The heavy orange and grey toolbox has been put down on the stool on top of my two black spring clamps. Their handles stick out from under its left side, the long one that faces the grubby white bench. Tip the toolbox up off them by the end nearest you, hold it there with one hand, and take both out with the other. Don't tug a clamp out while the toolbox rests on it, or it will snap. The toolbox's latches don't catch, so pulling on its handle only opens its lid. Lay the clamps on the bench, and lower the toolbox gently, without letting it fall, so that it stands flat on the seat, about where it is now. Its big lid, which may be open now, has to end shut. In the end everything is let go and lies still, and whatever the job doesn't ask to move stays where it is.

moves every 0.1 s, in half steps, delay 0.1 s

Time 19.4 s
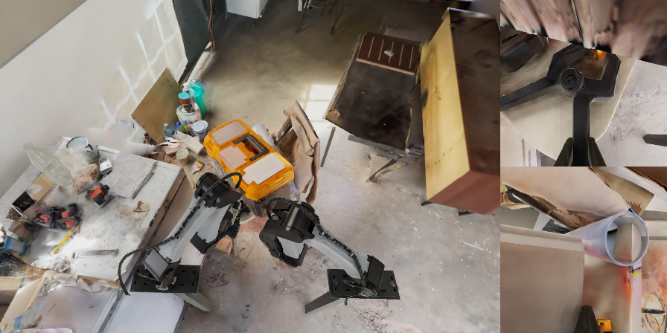C558 R534749357511521597529593476000 L490770356542564564586494449013

R472446513521504542500 L497504497
R472446513521504542500 L496504499
R472446513521504542500 L496504499
R472446513521504542500 L497504497
R472446513521504542500 L497504497
R472446513521504542500 L497504497
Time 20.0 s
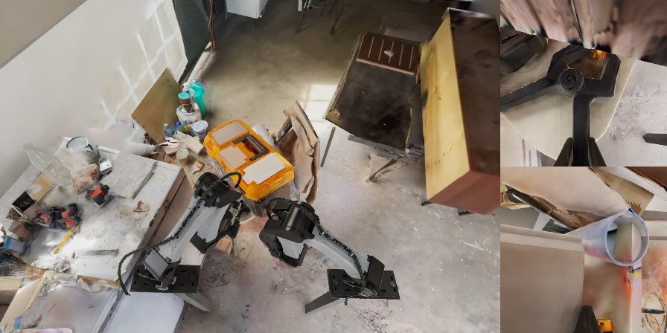C558 R534749357511521597529593476000 L490770356542565563586494449013

R472446513521504542500 L498504499
R472446513521504542500 L496504499
R472446513521504542500 L497504497
R472446513521504542500 L497504497
R472446513521504542500
R472446513521504542500 L499498485499496504490
R472446513521504542500 L498494471497492508490
R472446513521504542500 L493484449493484512490
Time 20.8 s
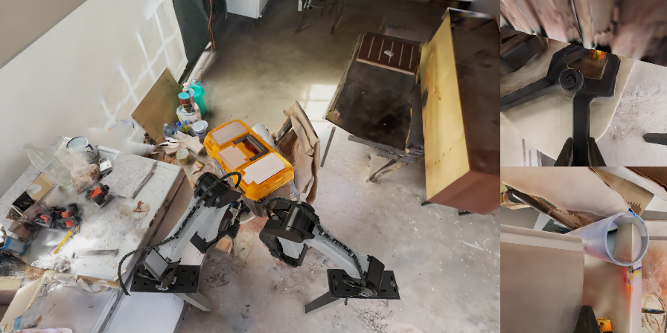C558 R534749357511521597529593476000 L490770355541565563586494450013

R472446513521504542500 L487478423490480516490
R472446513521504542500 L490476441494482511490
R472446513521504542500 L485470448498476510490
R472446513521504542500 L481462453501468509490
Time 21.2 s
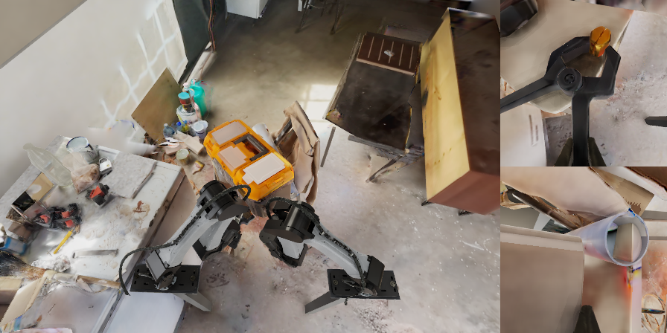C558 R534749357511521597529593476000 L488769343532574560588500453013

R472446513521504542500 L475454440500466511490
R472446513521504542500 L485460460505472504490
R472446513521504542500 L470452472507460505490
R472446513521504542500 L456442475510448508490
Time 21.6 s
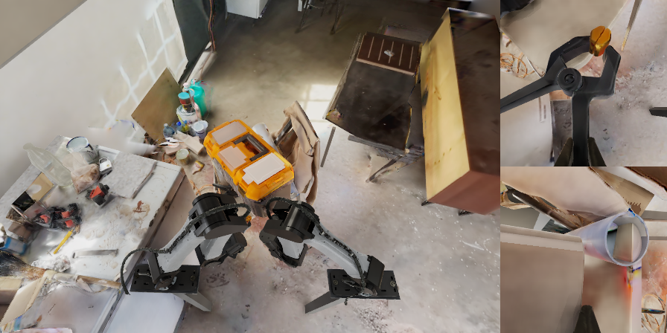C558 R534749357511521597529593476000 L485764332519578559592507461013

R472446513521504542500 L454414498513442505490
R472446513521504542500 L454402522516440504490
R472446513521504542500 L428398557516440502490
R472446513521504542500 L413396571518446502490
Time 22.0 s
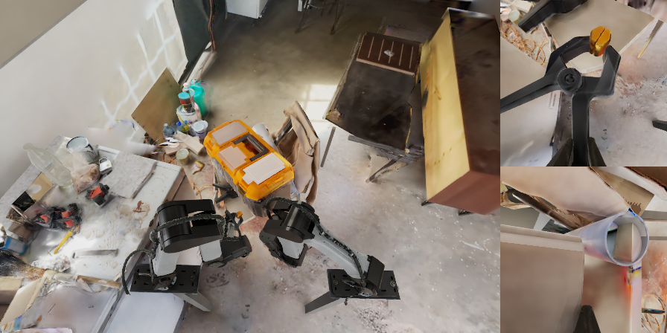C558 R534749357511521597529593476000 L480752332503577563598508485013

R472446513521504542500 L402396577519456500490
R472446513521504542500 L406400577520466499490
R472446513521504542500 L406406577519474500490
R472446513521504542500 L410410578519480500490
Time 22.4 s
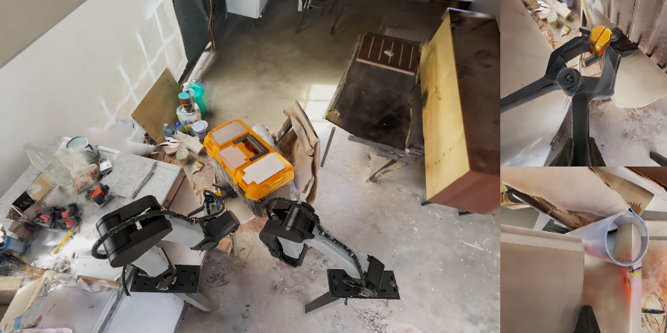C558 R534749357511521597529593476000 L465736344488573567599505513013

R472446513521504542500 L424424568515488501490
R472446513521504542500 L439438557513494498490
R472446513521504542500 L454446551511500498490
R472446513521504542500 L477454545512504496490
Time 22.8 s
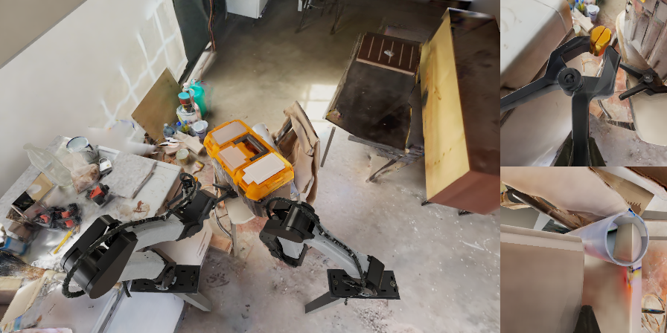C558 R534749357511521597529593476000 L448726352477570567596506527013

R472446513521504542500 L475454551515502493490
R472446513521504542500 L468450559518500492490
R472446513521504542500 L454440568521496489490
R472446513521504542500 L474438567525500490490
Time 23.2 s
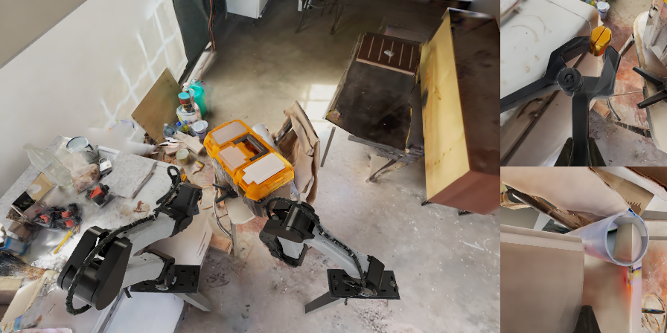C558 R534749357511521597529593476000 L438725354473572564595507532013

R472446513521504542500 L477438575527502491490
R472446513521504542500 L467440579529502491490
R472446513521504542500 L448440585531498490490
R472446513521504542500 L465442579531500492490
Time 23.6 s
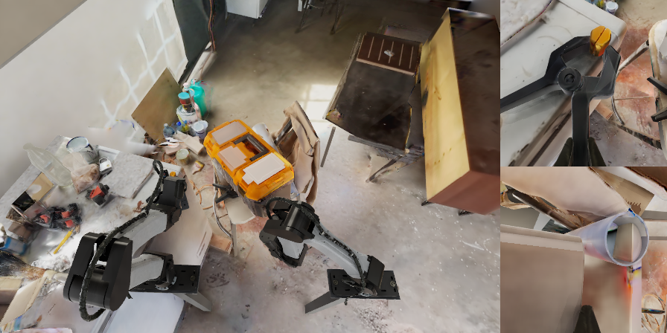C558 R534749357511521597529593476000 L429723357471574561593505537013

R472446513521504542500 L469450580532504494490
R472446513521504542500 L464454583532504494490
R472446513521504542500 L453456583532500494490
R472446513521504542500 L459464577531500496490
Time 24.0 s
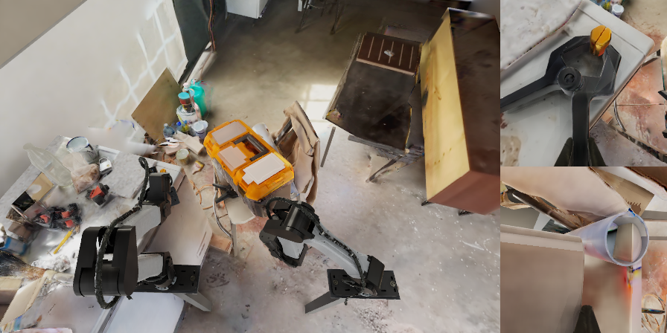C558 R534749357511521597529593476000 L420724361471574561591502542013

R472446513521504542500 L474468571530504500490
R472446513521504542500 L481472565528506499490
R472446513521504542500 L483476558525504501490
R472446513521504542500 L489476549523504500490
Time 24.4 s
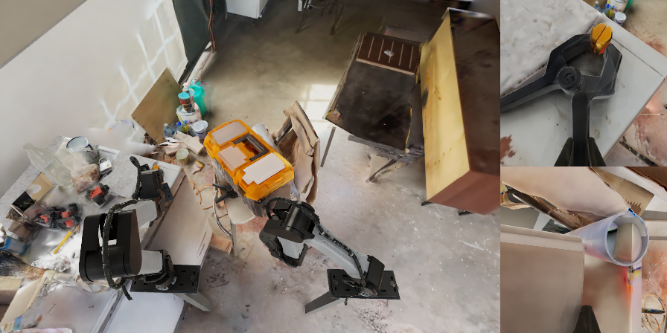C558 R534749357511521597529593476000 L414725365470572563590499544013

R472446513521504542500 L497480544522504499490
R472446513521504542500 L501486539518504498490
R472446513521504542500 L502492537518502498490
R472446513521504542500 L503496533517502495490
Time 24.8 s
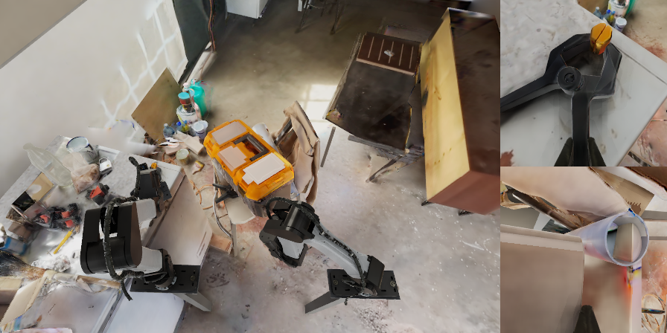C558 R534749357511521597529593476000 L412725368468570564590500544013

R472446513521504542500 L505500527515502495490
R472446513521504542500 L507498522513502494490
R472446513521504542500 L510498519512502491490
R472446513521504542500 L511498517512504491490
